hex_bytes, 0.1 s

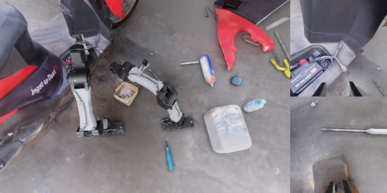R -41 1134 457, 32 86 39, 69 7 -72, 12. L -279 872 480, -8 56 82, 98 -12 17, 32. Camera 1298, 0 96 27, 100 0 0

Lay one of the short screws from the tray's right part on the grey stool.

88381D8227E280083FE6C800800800800800800A65
